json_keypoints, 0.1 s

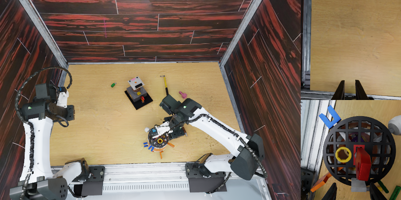R 149 -114 158, -11 23 -97, 95 30 -3, 47. L 230 344 231, 37 3 -93, 7 -100 0, 19. Camera -108 -8 936, 50 -3 -86, -3 -100 1
{"right": {"points": [161.4, -141.1, 273.7, 116.8, -123.6, 158.6, 180.8, -103.6, 156.4]}, "left": {"points": [185.9, 340.3, 342.1, 231.9, 324.2, 230.7, 229.0, 362.8, 230.7]}}

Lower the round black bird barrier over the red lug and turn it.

{"right": {"points": [164.0, -140.4, 271.5, 122.9, -121.6, 155.5, 186.4, -102.5, 155.0]}, "left": {"points": [185.9, 340.3, 342.2, 231.9, 323.6, 230.8, 229.0, 363.4, 230.8]}}
